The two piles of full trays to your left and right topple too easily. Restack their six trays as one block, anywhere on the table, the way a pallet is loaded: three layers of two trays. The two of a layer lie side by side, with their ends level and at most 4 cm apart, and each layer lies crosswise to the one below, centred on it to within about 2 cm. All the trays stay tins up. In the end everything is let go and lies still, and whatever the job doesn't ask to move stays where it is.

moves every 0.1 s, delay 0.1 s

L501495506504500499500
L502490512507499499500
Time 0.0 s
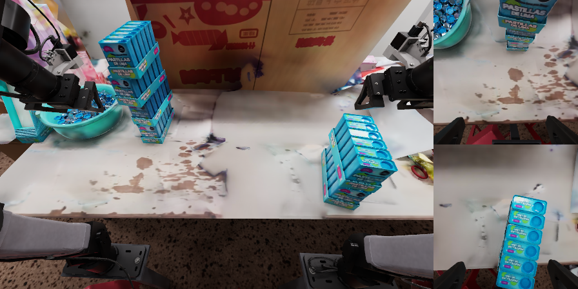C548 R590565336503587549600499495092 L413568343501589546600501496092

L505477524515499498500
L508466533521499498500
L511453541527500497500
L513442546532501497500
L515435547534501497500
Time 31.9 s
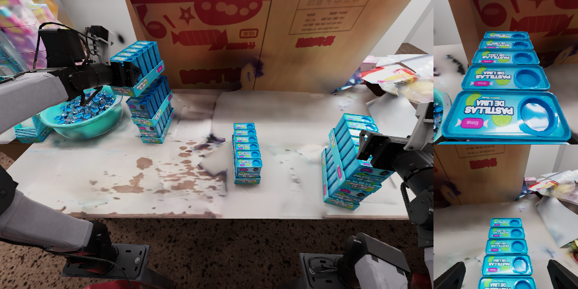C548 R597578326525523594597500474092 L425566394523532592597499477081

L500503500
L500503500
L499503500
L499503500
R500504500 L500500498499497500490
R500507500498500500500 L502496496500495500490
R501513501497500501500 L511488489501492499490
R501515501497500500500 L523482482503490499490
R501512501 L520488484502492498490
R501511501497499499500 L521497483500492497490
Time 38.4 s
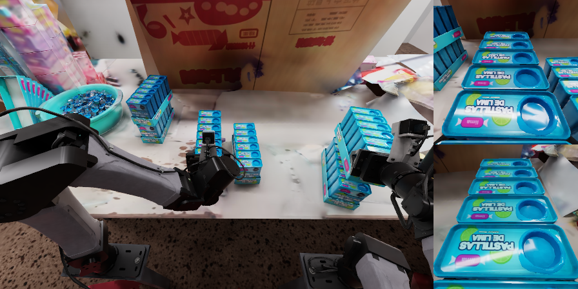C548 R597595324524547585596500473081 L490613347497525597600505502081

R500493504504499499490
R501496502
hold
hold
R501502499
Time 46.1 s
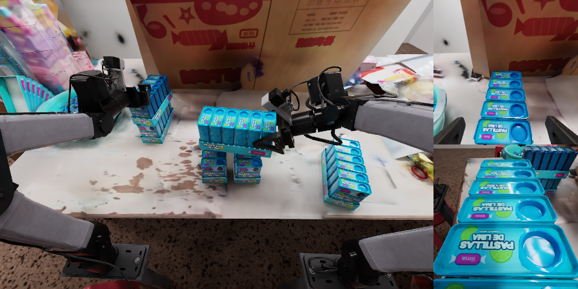C548 R524591342413544520521495598081 L428580393514515598599499486091

R490501477489490507490 L500502500500504500500
R491500477489490507490 L502500500500505500500
R492499477489490507490 L504500499501505500500
R492499477489491507490 L504500499501505500500
R492499475489491507490 L505501499500505500500
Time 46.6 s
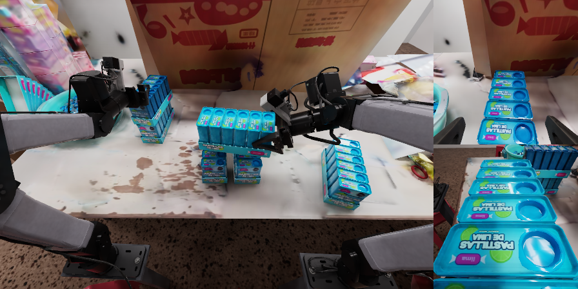C548 R523591343412544519519495598081 L427580394513514598599499487091

R493500475488491507490 L505503499500505500500
R494501477489492506490 L505503499499505501500
R496501481490494505490 L504503499499504501500
R497499485492496504490 L503502499499503501500
R498499489494498503490 L502502499
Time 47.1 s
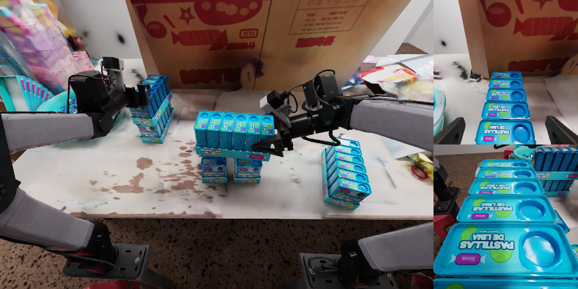C548 R522591339410542512514501599081 L427580393516514598599499484091

R499500493496499502490 L501502499
R500500496 L500502500
R500501497 L499502500
R501501498 L499502500
R501502499 L499502500
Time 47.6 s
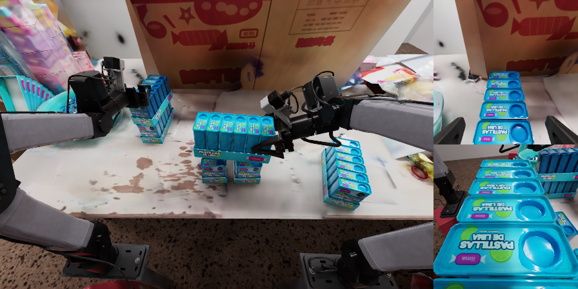C548 R521591337409540509512505599081 L428580393518514597598500482091

R501502499 L499502500
L499502500
L499502500
L499502500
hold
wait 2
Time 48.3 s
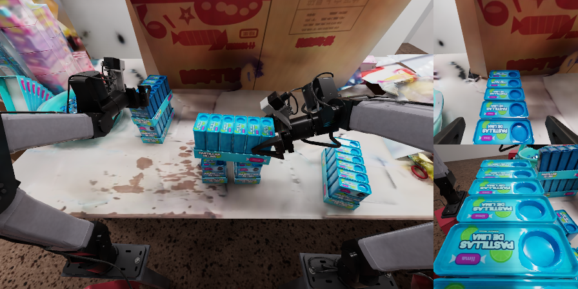C548 R521592337409540508512507599081 L428580393518515597598500482091

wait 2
R500502502505499499490 L500504501
R500505503509498498490 L500507502498500500500
R500513507509496498490 L500514503497500501500
R499519511509495497490 L500518504496500501500
R499526516507495497490 L500523505495500501500
R499533520504494497490 L500526505494500502500
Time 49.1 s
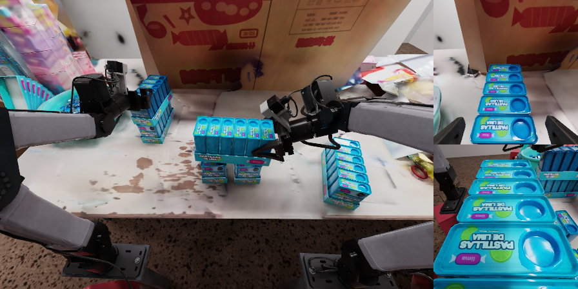C548 R521595337409541507508503600081 L428586395518520596598499482091

R499531518503495497490 L500527505494500502500
R499524516504496498490 L500527504494500502500
R499512513505497499490 L499527504494500502500
R500512512503498498490 L499527504494500502500
R500511511 L500524503495500501500
